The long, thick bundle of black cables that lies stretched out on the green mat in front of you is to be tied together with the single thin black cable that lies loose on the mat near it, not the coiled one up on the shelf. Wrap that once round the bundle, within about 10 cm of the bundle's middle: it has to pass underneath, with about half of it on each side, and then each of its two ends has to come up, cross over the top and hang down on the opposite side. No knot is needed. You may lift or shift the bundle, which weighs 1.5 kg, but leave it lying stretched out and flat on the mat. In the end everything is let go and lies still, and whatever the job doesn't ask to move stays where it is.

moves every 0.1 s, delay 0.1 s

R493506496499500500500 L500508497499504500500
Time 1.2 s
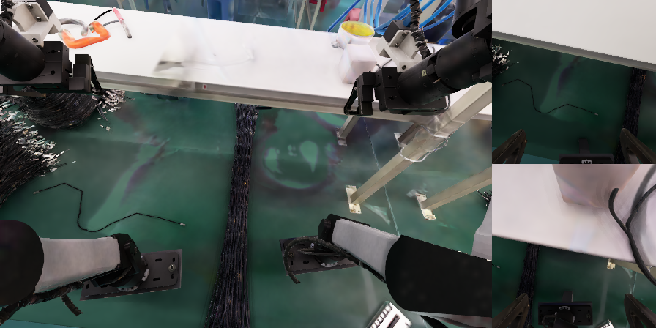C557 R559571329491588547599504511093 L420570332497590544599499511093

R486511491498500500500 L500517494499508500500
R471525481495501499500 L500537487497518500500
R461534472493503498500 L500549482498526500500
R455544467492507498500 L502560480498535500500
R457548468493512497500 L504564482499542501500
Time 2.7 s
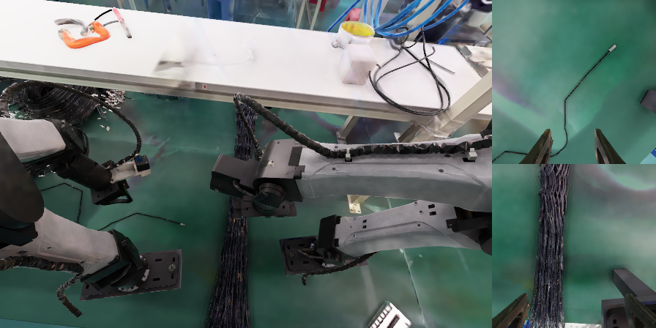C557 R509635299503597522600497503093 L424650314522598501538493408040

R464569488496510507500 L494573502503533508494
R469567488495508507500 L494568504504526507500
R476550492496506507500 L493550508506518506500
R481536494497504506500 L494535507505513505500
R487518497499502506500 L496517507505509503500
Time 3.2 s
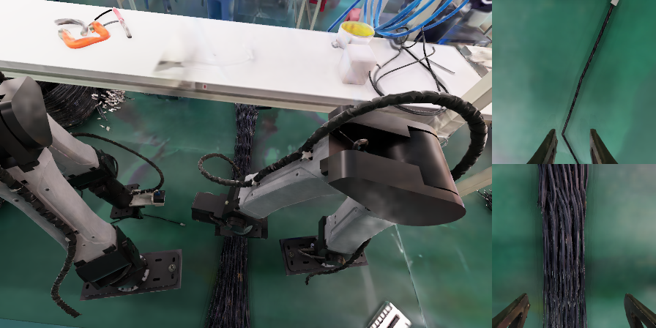C557 R500659295501599515600500494093 L424676312515599496510495401034

R494509498500501503500 L499508503502506501500
R502504498 L503503498500504499500
R506503498 L505502494498502498500
R509504497500501496500 L507502492497502498500
R510504497500501496500 L507502490496502497500
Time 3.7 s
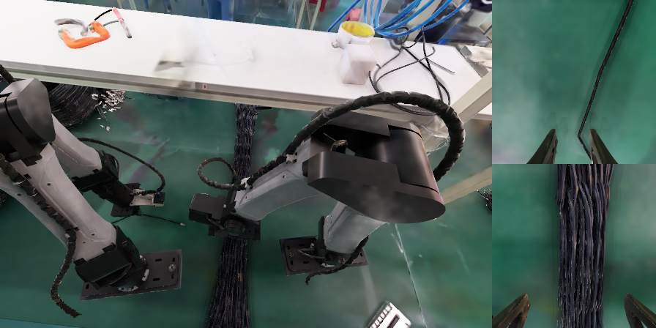C557 R496660295495599515600506494093 L422677315511599501506501400034

R510503498500500496500 L507502490496501497500
R509502499500500496500 L506502491496501498500
R506501500 L505501493497500498500
R505501500 L504500495
R503500501 L502500497
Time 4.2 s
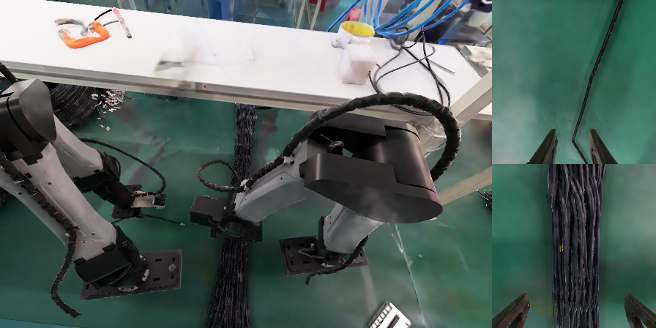C557 R498661294498599515600503493093 L423678313513599498505497400034

hold
hold
hold
R499499502
R499499501
R499499501
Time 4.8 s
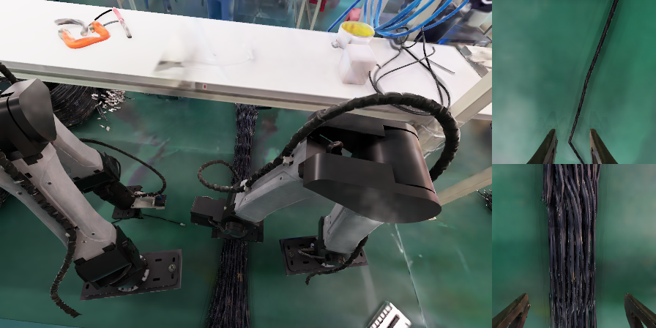C557 R499661294499599515600502493093 L423678312513599497505497400034

R498499501
hold
hold
R498499500
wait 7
L500502501
L500505502
L500507502
L499508504
L498507505
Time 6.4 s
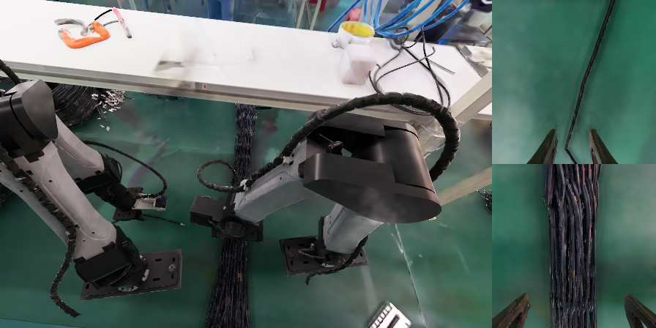C557 R498661294499599515600502493093 L424680311514599496505495400034

L498508506
L497508506
L497508507
L500500500500500500500
hold
L500499500
L500498500
L500497500
L499497500
L499496499
L499495499
L500495500
R499506502 L500495500500500500466
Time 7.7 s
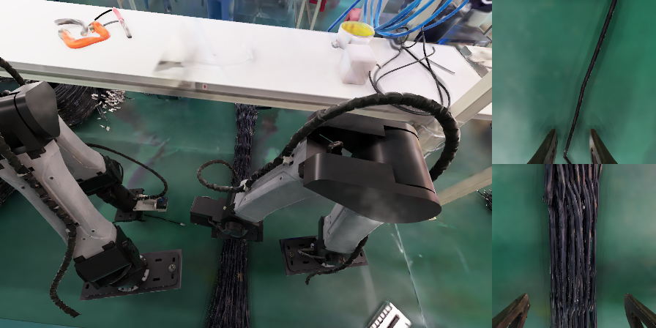C557 R498661294499599515600502493093 L424681311515599495505495400034

R499512503 L499496501500500500466
R498524505499501501500 L499496502501500500488
R498533506 L499496502
R499536507 L498496503
R499534506 L498497502
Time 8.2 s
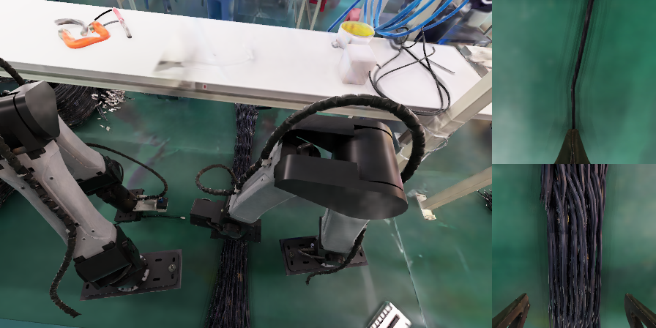C557 R498669295501599515600500493093 L425680311515599495505495400002

R498528505500500503500 L507498504501499500499
R498522504500500503500 L515498507501497499499
R499515503500500503482 L526497511501493499499
R502511502499500502482 L533496516502491498499
R504509502499500501460 L536496519502489498499
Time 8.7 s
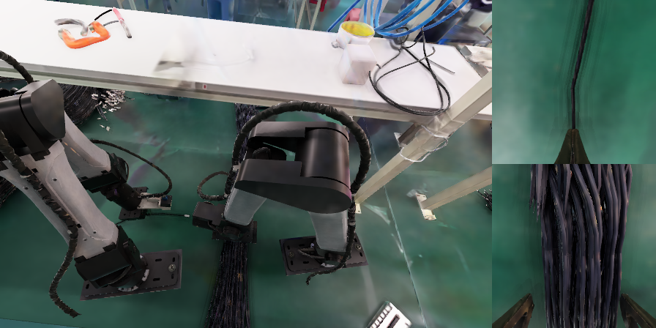C557 R496676297498599516600503493076 L431679313516599495505494400002

R506509501499500500460 L535497521503487497499
R502508500499500501460 L535498521503488497499
R500507501499500502460 L536498520503490497499
R500498501501500501460 L537499520503493497499
R500489501503500501460 L538499522503494497499
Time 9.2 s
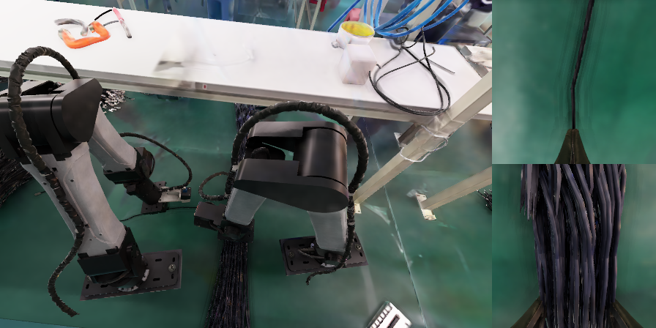C557 R498676297500599515600501493058 L446678317519598496511494401002

R500470501506500501490 L532500522503495498499
R501451503510500501490 L526500522504495498499
R501450503510500501490 L515501517503495498499
R502460502508501500490 L507503511502496499499
R503478500505501499490 L503503510502496499499
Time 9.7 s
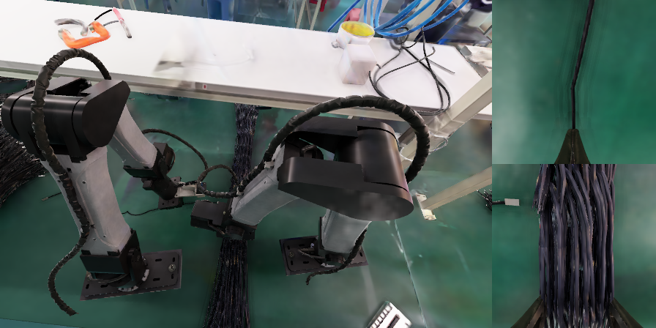C557 R497663298498597524600504494058 L455677321521598498512495401002

R502488499 L502503509502497500499
R501492500 L502503509
R500493500 L502503509
R500493500 L502503508
R499493500 L502502505
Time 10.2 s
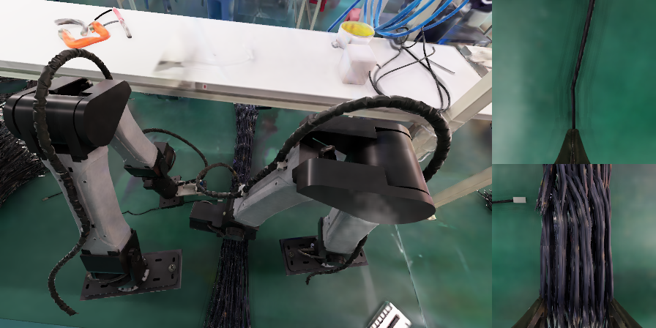C557 R498662297499597526600502494057 L455678323521598499515496401002

R499494500 L501501503
R498496500
R498498500
R498499500
R498499500
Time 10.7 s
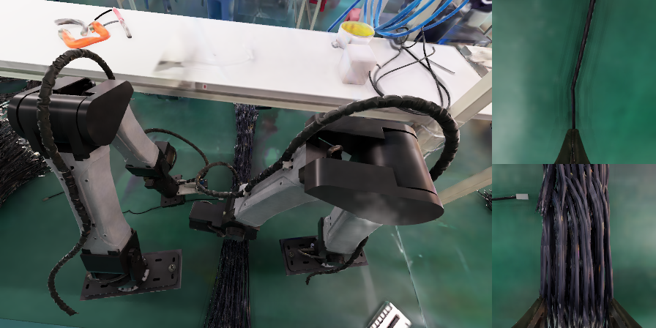C557 R498660297500596527600502494057 L455678324521598500515497401002

R498499500
R498500500
R498500500
R498500500
R498500500
R498500500
R498500500
R498500500
R498500500
R498500500
R498500500
R498500500
R498500500
R498500500
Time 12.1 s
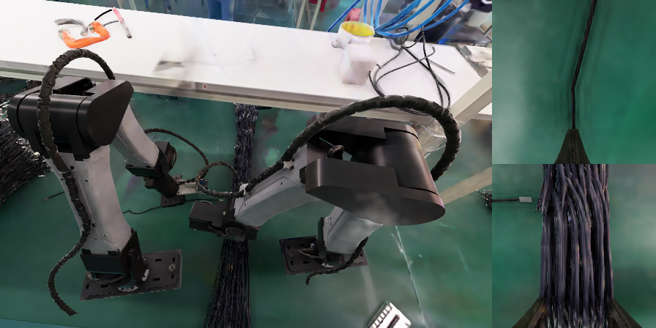C557 R498660297500596527600502494057 L455678324521598500515497401002

R498500500
R498500500
R498500500
R498500500
hold
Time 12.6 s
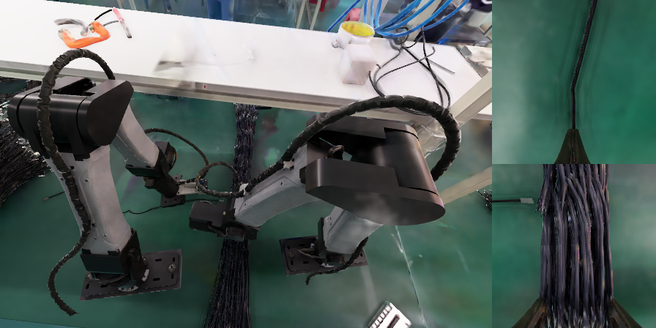C557 R498660297500596527600502494057 L455678324521598500515497401002

hold
hold
hold
hold
hold
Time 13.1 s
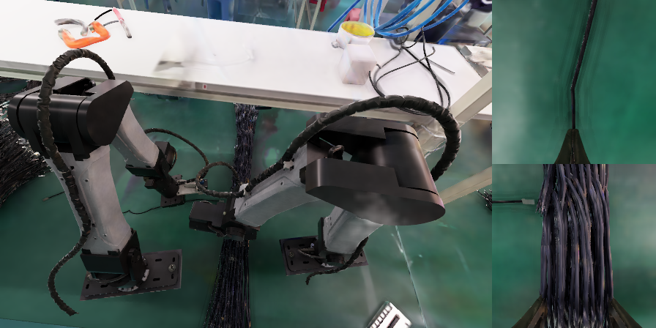C557 R498660297500596527600502493057 L455678324521598500515497401002

hold
hold
hold
hold
hold
